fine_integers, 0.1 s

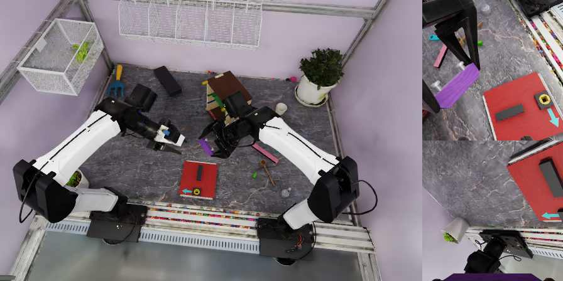R 217 0 199, -5 66 -75, -58 -64 -51, 67. L 185 89 235, -9 -77 -63, -91 32 -27, 34. Camera -160 -30 888, 50 3 -87, 10 -100 2
21686,46,19872,-23441,7199,3389,6700,18453,8858,23543,12817,-20694,9178,3430

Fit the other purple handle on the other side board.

21930,519,20369,-23241,7043,2261,2606,17614,9204,24861,11626,-17939,8711,3362
